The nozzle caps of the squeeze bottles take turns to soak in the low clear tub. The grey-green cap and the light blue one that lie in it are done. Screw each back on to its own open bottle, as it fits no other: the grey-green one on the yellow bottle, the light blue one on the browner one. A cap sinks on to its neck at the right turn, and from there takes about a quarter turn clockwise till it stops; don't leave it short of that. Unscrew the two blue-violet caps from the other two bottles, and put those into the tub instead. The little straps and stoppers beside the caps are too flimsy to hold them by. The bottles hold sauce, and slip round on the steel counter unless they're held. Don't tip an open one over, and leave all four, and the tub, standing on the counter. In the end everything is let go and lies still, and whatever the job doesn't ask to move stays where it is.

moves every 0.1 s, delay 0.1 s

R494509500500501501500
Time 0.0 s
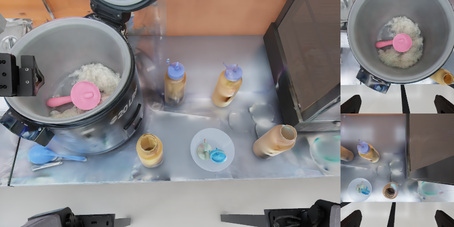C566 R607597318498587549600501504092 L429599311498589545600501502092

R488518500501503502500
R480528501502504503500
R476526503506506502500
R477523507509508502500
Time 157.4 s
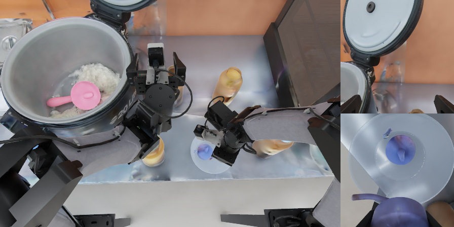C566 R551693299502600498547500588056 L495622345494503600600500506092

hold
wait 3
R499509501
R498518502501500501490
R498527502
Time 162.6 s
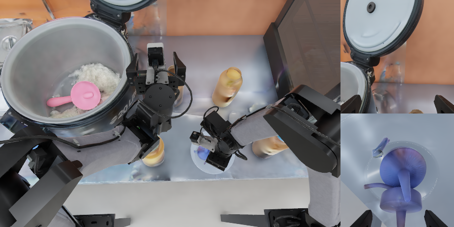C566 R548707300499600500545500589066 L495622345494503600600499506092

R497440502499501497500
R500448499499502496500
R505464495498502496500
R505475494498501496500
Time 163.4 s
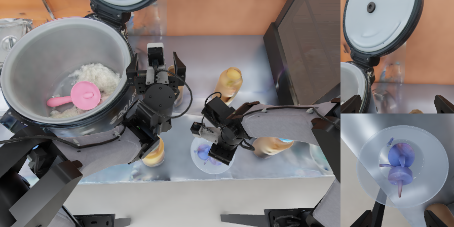C566 R548690300501600497545502589066 L495622345494503600600499506092

R496485505503501500500
R496485505503501501500
R496486506503501501500
R498491504
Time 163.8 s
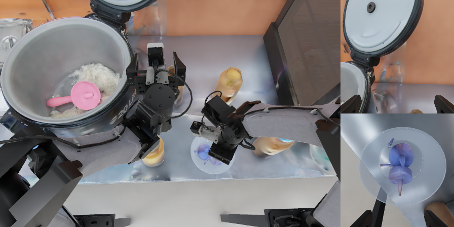C566 R547688300500600498545502589066 L495622345494503600600499506092

R500497502
hold
hold
hold
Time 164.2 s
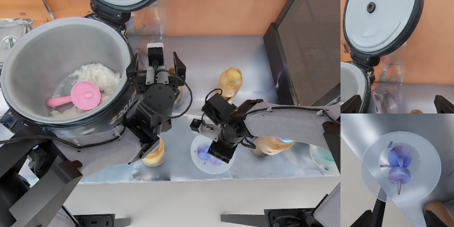C566 R546686301500600499546501589066 L495622345494503600600499506092

hold
hold
hold
hold
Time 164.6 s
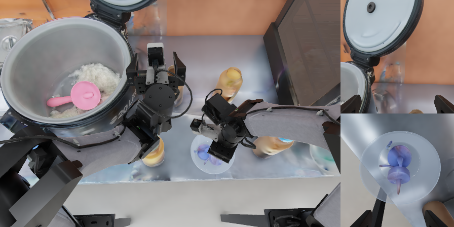C566 R547686301500600499546501589066 L495622345494503600600499506092

hold
hold
hold
hold
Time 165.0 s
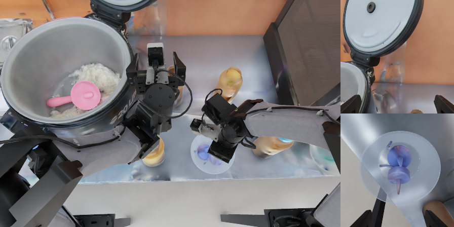C566 R547686301500600499546501589066 L495622345494503600600499506092

hold
hold
hold
hold
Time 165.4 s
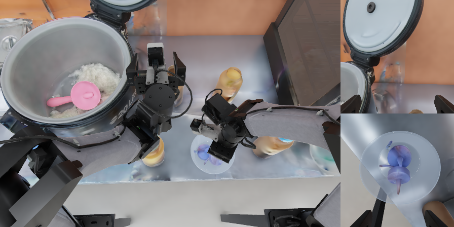C566 R547686301500600499546501589066 L495622345494503600600499506092

done
